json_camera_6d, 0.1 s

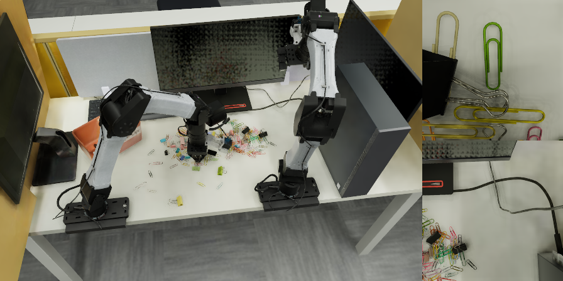R 269 -236 1068, -4 21 98, 99 -9 6, 95. L -46 57 1207, 0 64 77, -5 76 -64, 31. Camera 977, 0 -64 -76
{"right": {"position": [0.269, -0.236, 1.068], "rotation": [-0.099, -0.973, 0.208, 0.994, -0.089, 0.058], "gripper": 0.095}, "left": {"position": [-0.046, 0.057, 1.207], "rotation": [0.999, 0.041, -0.034, -0.053, 0.765, -0.642], "gripper": 0.031}}

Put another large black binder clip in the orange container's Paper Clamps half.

{"right": {"position": [0.269, -0.236, 1.068], "rotation": [-0.099, -0.973, 0.209, 0.994, -0.089, 0.058], "gripper": 0.095}, "left": {"position": [-0.049, 0.055, 1.201], "rotation": [0.999, 0.048, -0.024, -0.052, 0.757, -0.651], "gripper": 0.020}}
